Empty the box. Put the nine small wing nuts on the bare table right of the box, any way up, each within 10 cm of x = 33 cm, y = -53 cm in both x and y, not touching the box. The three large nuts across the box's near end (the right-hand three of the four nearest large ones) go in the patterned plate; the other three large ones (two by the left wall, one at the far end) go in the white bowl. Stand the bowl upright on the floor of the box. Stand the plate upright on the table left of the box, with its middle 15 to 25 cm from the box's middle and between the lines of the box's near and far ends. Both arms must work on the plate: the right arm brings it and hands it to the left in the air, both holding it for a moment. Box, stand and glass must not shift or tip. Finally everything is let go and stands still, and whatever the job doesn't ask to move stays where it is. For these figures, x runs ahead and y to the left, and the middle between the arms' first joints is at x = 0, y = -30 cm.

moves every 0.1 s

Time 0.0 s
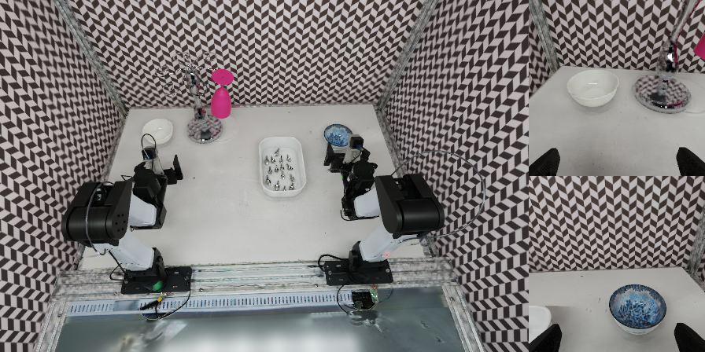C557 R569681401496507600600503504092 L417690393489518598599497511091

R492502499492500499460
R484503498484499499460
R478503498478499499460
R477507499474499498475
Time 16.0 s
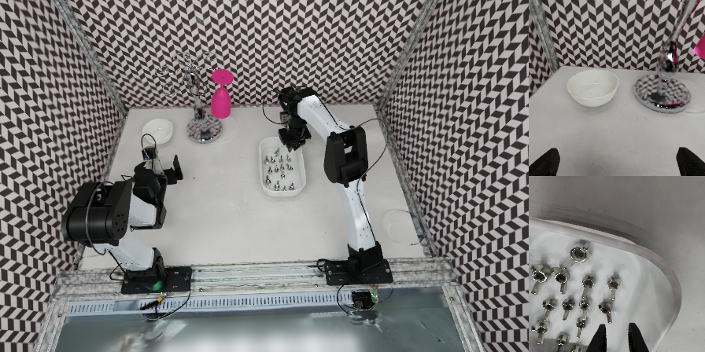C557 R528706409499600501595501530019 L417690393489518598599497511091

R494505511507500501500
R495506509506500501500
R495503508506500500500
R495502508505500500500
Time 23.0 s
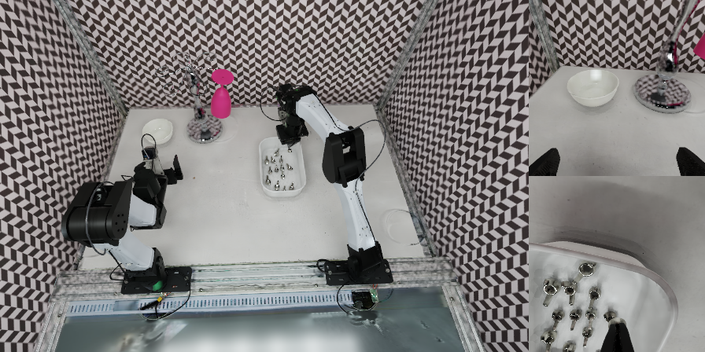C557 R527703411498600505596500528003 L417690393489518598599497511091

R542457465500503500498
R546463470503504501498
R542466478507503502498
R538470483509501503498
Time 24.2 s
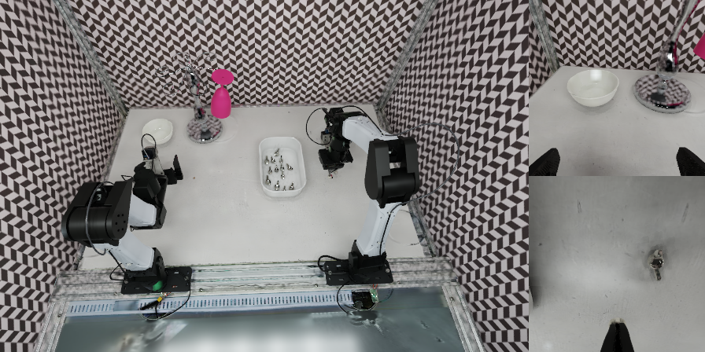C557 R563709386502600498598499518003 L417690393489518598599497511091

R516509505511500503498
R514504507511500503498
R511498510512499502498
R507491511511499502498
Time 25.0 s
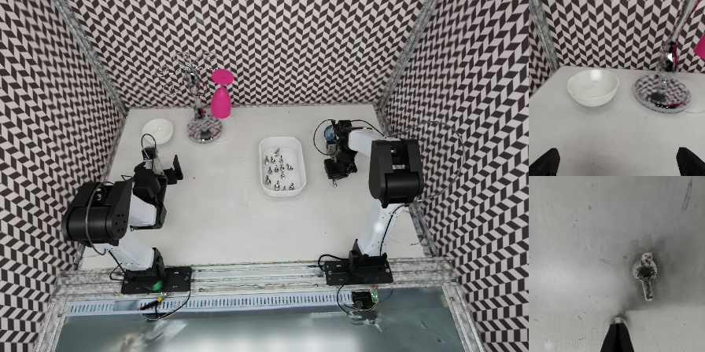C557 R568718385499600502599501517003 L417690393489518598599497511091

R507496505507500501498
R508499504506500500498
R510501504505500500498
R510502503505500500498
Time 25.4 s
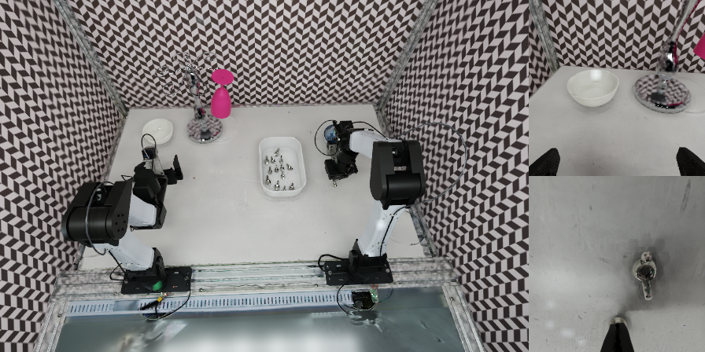C557 R568718385498600504598502517003 L417690393489518598599497511091

R510502503504500499498
R509502504504500499498
R509502504503500498498
R509501504503500498498
R509502503503500498498
R509501503503500498498
R509502503503500498514
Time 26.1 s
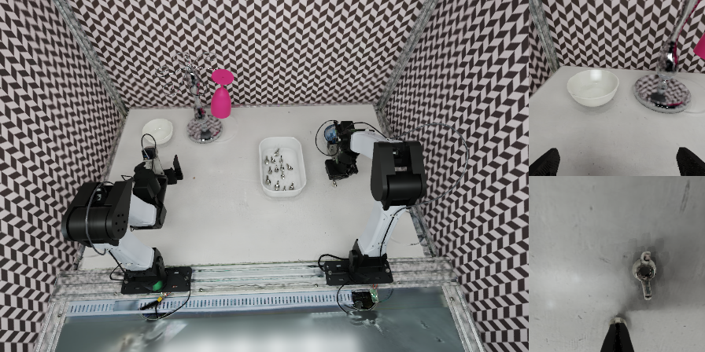C557 R568718385497600504598502517004 L417690393489518598599497511091

R509502503503500498511
R509501503503500498507
R506493504504500499500
R502491503
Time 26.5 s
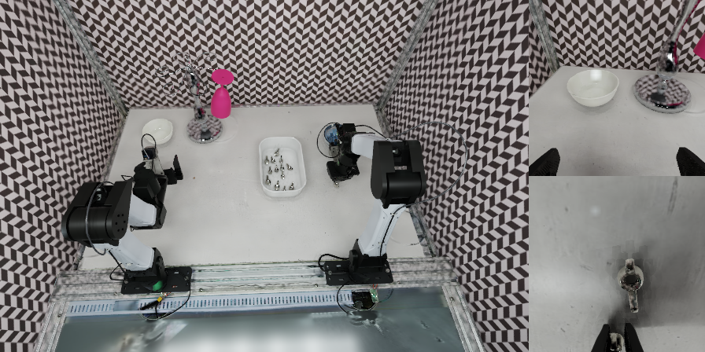C557 R571721385499600506599500517014 L417690393489518598599497511091

R499491503
R499490502
R499491502
R499493501
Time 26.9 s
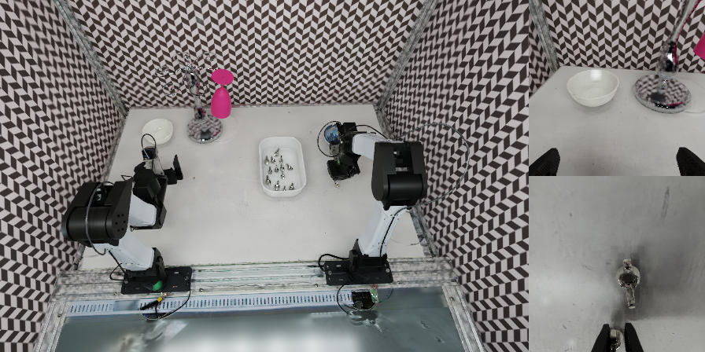C557 R571719386499600508599499517014 L417690393489518598599497511091

R499497500
hold
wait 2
R494483498498500500500
R488465497498501500500
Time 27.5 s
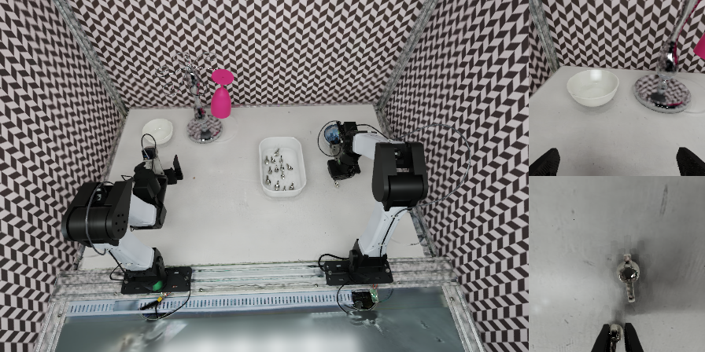C557 R571717385499600507599500517014 L417690393489518598599497511091

R476448498498502500500
R466439498498503500500
R458453495496504500500
R458471491494506500500
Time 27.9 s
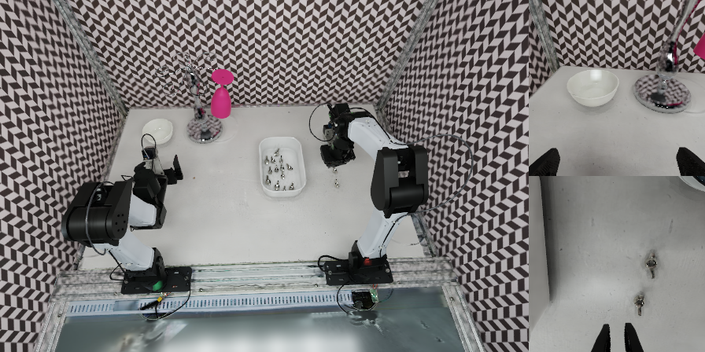C557 R559699388497600510598501518013 L417690393489518598599497511091

R460485489492507499500
R460493492493507498506
R458500498493507498506
R457506500494507498500
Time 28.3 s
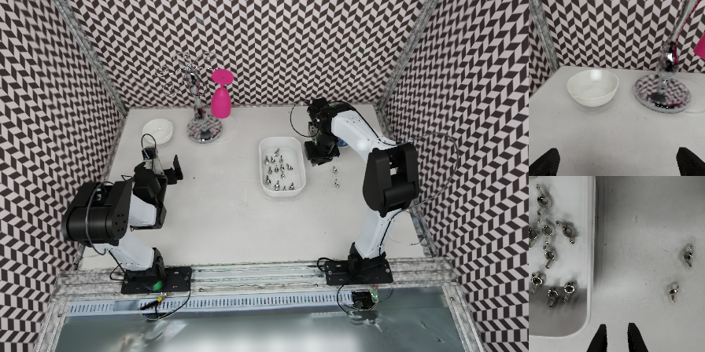C557 R545695386497600505599502516019 L417690393489518598599497511091

R472508500495507498500
R472508500496507498500
R469507502496506498500
R459508505496506498500
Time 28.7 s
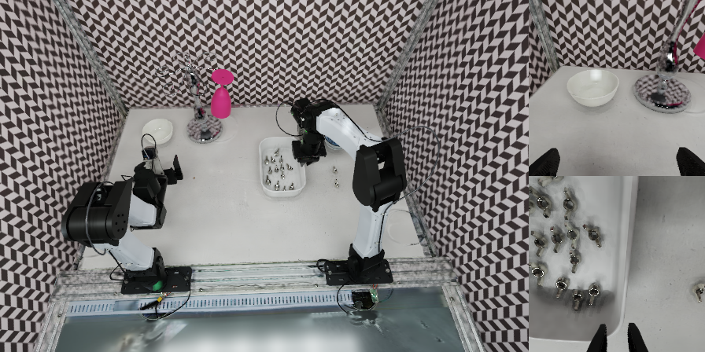C557 R535695386498600502599502512019 L417690393489518598599497511091

R457519503496505498500
R465527501496505497500
R475530500496506497500
R479526504498506498500
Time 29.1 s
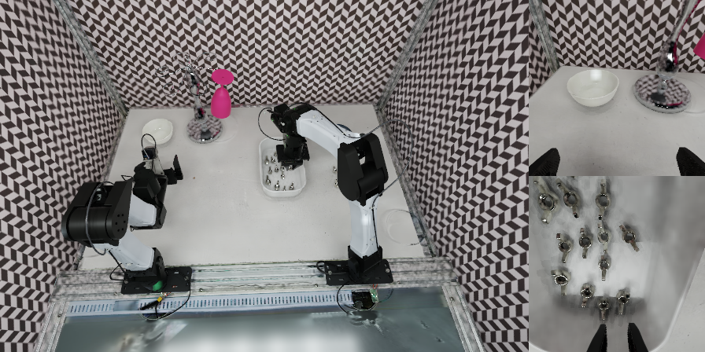C557 R525702385500600497600500510019 L417690393489518598599497511091

R484523506500505499500
R488521507501503500500
R491520506
R494521504
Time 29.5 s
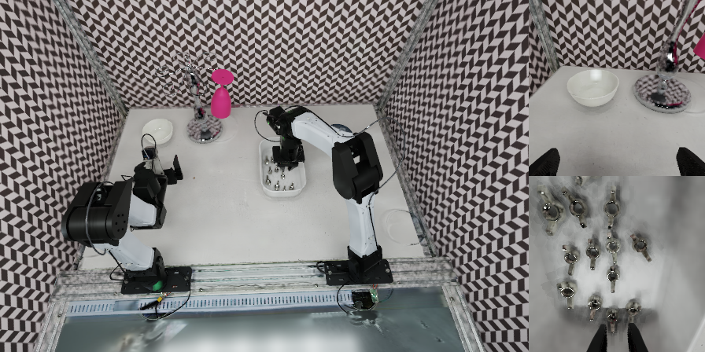C557 R522705387499600499600501507019 L417690393489518598599497511091

R495523501
R495523500498502498500
R495523500498502498500
R495523499
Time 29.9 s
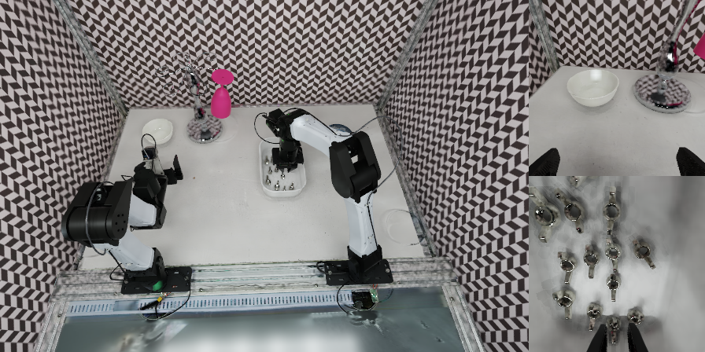C557 R522708387500600498600501506019 L417690393489518598599497511091

R496520499
R496517498
R496515499
R496514498
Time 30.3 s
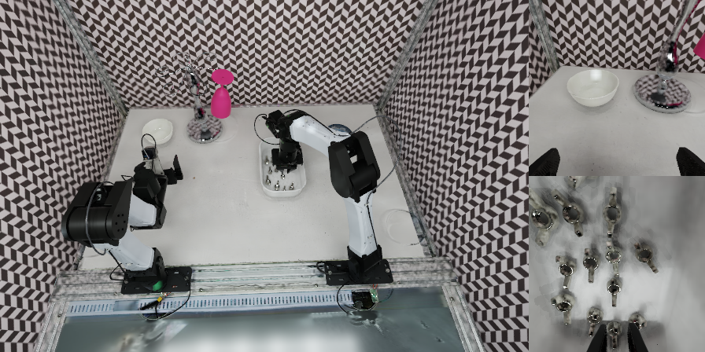C557 R522709387499600499600501506019 L417690393489518598599497511091

R496514498
R497514497
R498512497
R499507499
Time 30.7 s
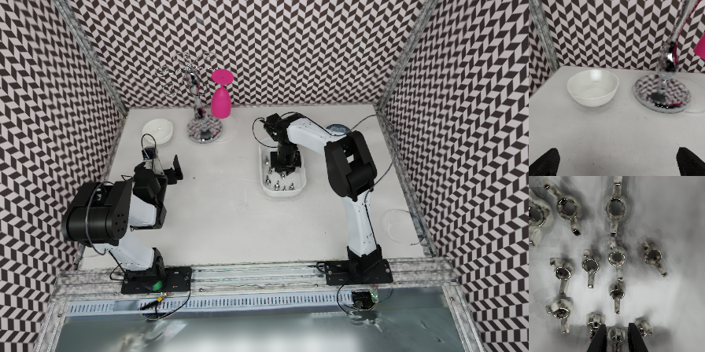C557 R521713386501600497600500506019 L417690393489518598599497511091

hold
R500499502
R501498501
R500499501
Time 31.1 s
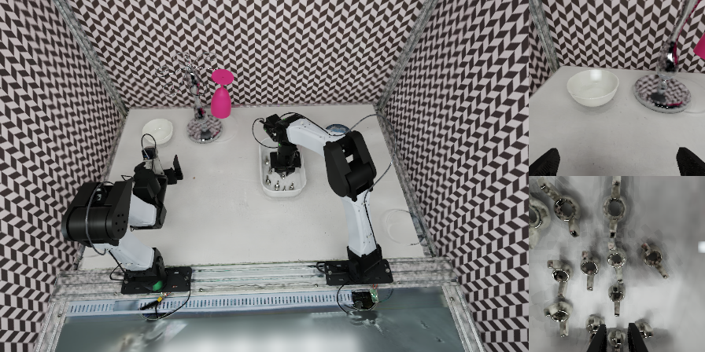C557 R521713386501600497600499505019 L417690393489518598599497511091

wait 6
R500503501
R501507500
R502510500
R503512499
R503513498
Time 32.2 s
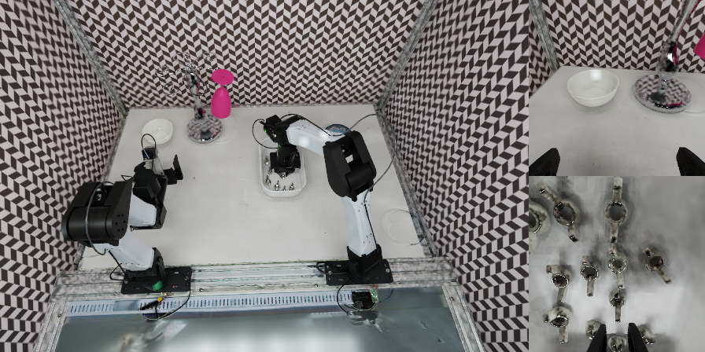C557 R521715387501600498600500505019 L417690393489518598599497511091

R503513498
R503514498
R503512498
R503509498
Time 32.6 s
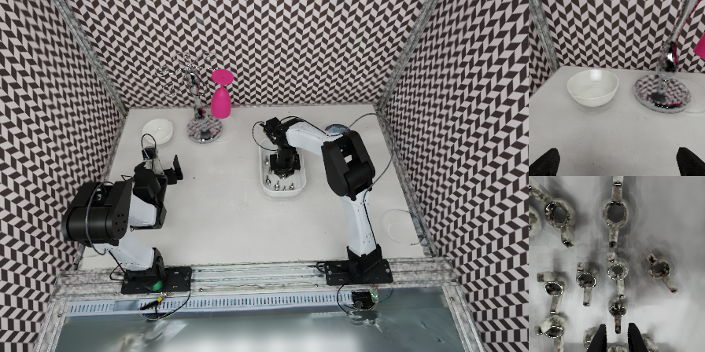C557 R521717387501600498600500505019 L417690393489518598599497511091

R503507498
R503505498
R503505497
R503505497
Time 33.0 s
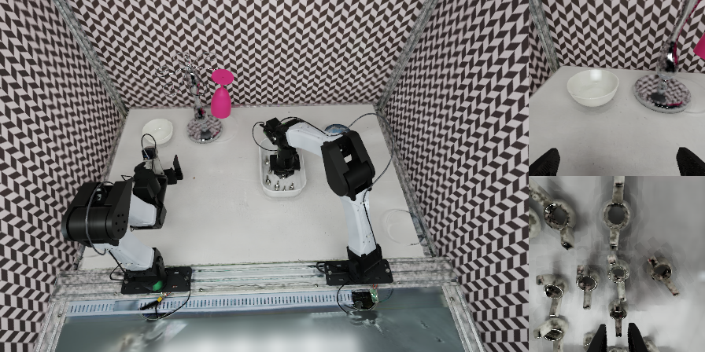C557 R521718387500600498600500505019 L417690393489518598599497511091

R503504497
R502503499499499500482
R502501500500499500482
R501501500500499501494
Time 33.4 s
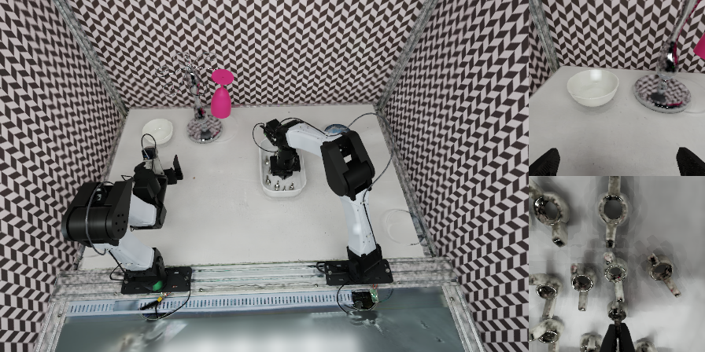C557 R521718386501600497600499506005 L417690393489518598599497511091

hold
hold
hold
hold
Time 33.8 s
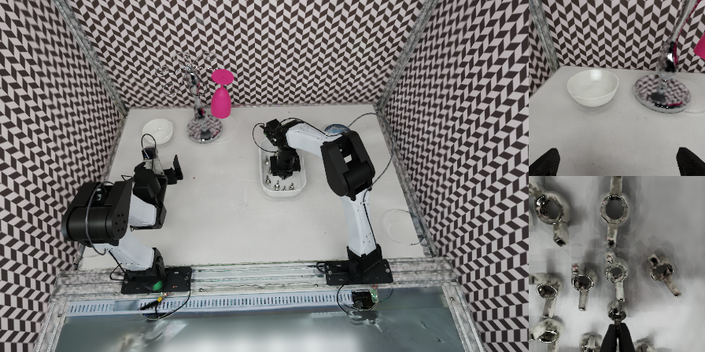C557 R521718386501600498600499506005 L417690393489518598599497511091

hold
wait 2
R504484497
R509467495
R516446492
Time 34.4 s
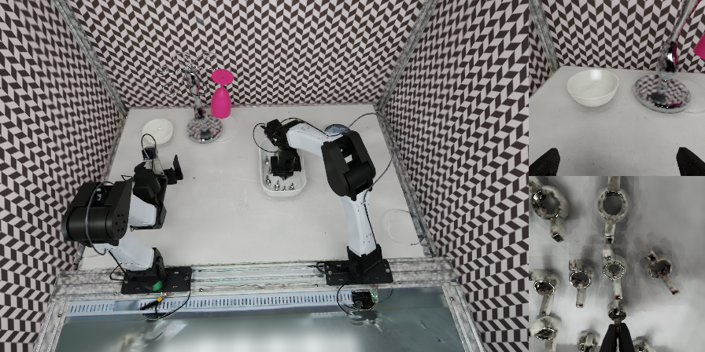C557 R522717385501600496600499507005 L417690393489518598599497511091

R521425490
R531418488
R541422482
R548446475500501500497
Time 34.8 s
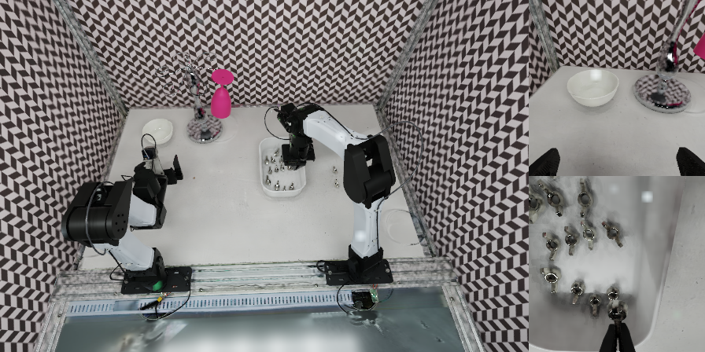C557 R530699384500600499600501506005 L417690393489518598599497511091

R548467472
R545483471497500499497
R530488480
R528491483
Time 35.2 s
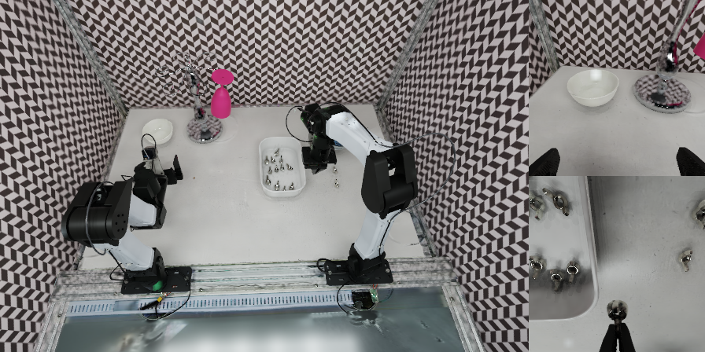C557 R546694377501600496600499504005 L417690393489518598599497511091

R529495485
R535500482
R526496491503499501497
R521502496505498502497
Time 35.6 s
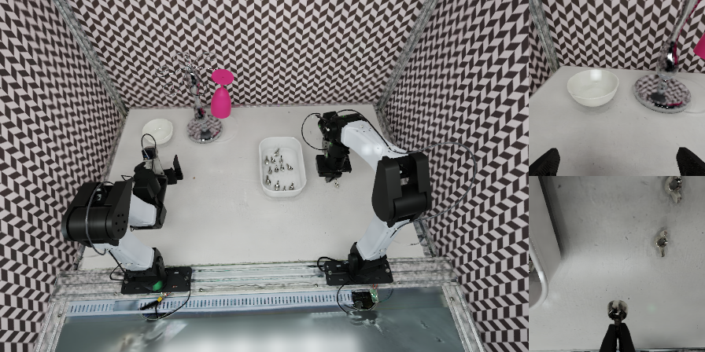C557 R557698371501600493600499503005 L417690393489518598599497511091

R519510498505498502497
R524519493505498501497
R519510499505499501497
R515511503507499501497
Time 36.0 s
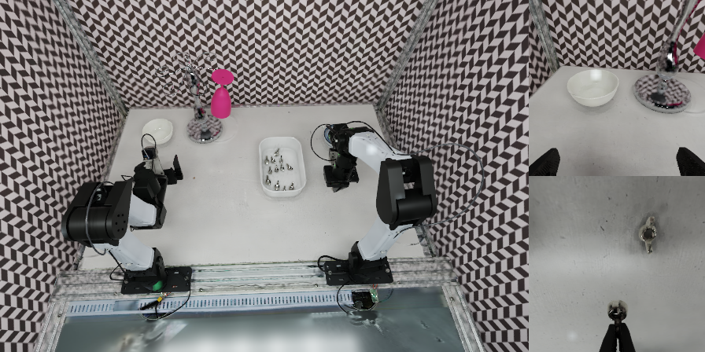C557 R564706367501600491600499504005 L417690393489518598599497511091

R512511507508499501497
R513515503506499501497
R513512505506500501497
R508505509507499501497
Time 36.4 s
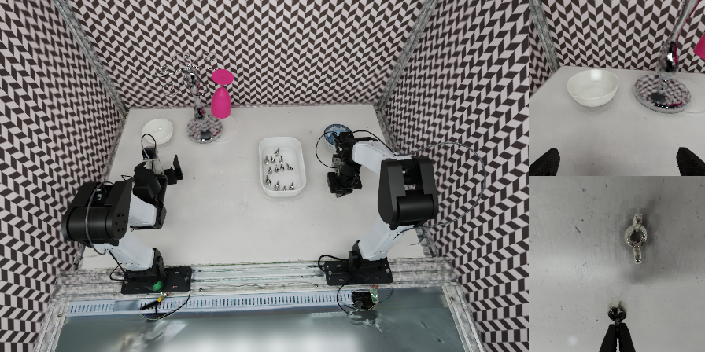C557 R568713365501600493600500505005 L417690393489518598599497511091

R506503508506499501497
R505502507505500501497
R506502506504500501497
R505502505503501501497
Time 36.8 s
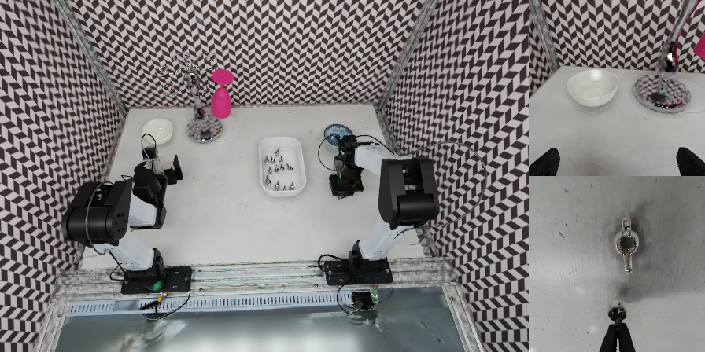C557 R570716365501600495600500505005 L417690393489518598599497511091

R505501505503500500497
R504502504
R504503503
R504503503
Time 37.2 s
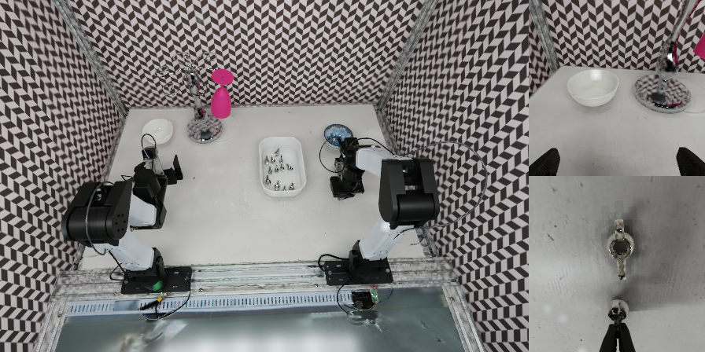C557 R571718365500600496600500506005 L417690393489518598599497511091

R503500503
R502498504
R501496504
R501496504
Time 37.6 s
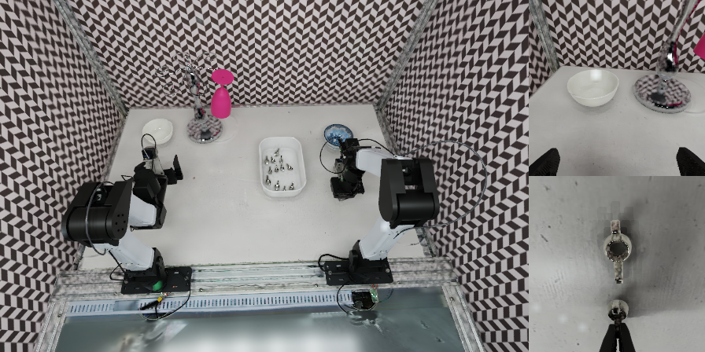C557 R572719365500600497600500506005 L417690393489518598599497511091

R501496504
R501496503
R501496503501501501514
R501497503501501501509
R500497503501501500507
R499497503
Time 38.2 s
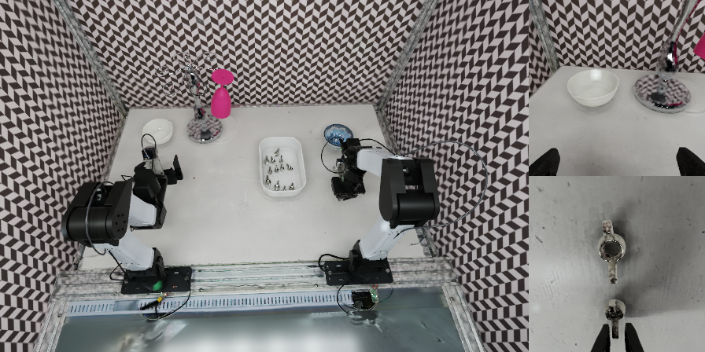C557 R572719365500600497600500505014 L417690393489518598599497511091

R499497503
R499497502
R499498501
hold
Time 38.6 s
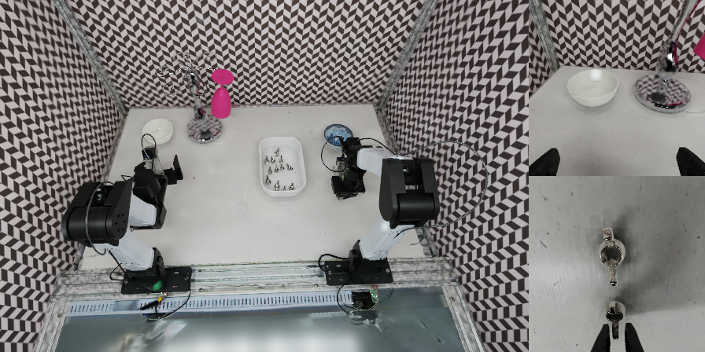C557 R572718366500600498600500505014 L417690393489518598599497511091

hold
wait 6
R495483504501499500500
R489466507
R479451513502497501500
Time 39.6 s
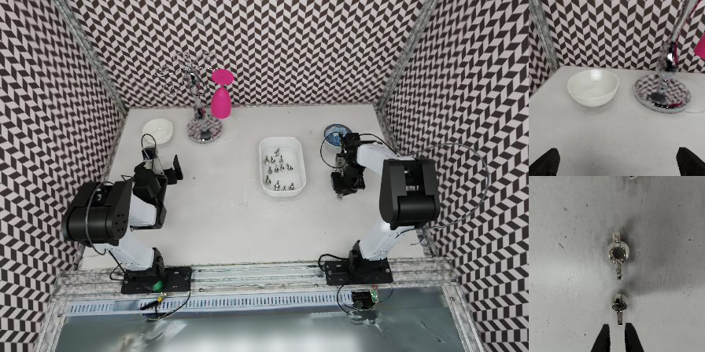C557 R571715367500600498600500505014 L417690393489518598599497511091

R473446513502495501500
R469459509499496500500
R468473506497497500500
R469484505496498499500
